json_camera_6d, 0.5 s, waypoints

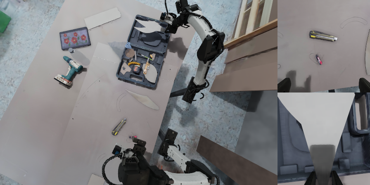R 210 -469 870, -42 -3 91, 36 -93 13, 23. L -48 280 598, -42 -13 90, 45 -89 9, 94. Camera 938, 0 -9 -100
{"right": {"position": [0.210, -0.469, 0.870], "rotation": [-0.833, -0.377, -0.404, 0.355, -0.926, 0.131], "gripper": 0.023}, "left": {"position": [-0.048, 0.280, 0.598], "rotation": [-0.786, -0.441, -0.433, 0.451, -0.888, 0.086], "gripper": 0.094}}

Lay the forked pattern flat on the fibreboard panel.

{"right": {"position": [0.211, -0.468, 0.857], "rotation": [-0.833, -0.382, -0.401, 0.366, -0.923, 0.119], "gripper": 0.016}, "left": {"position": [-0.048, 0.280, 0.598], "rotation": [-0.786, -0.441, -0.433, 0.452, -0.888, 0.085], "gripper": 0.094}}
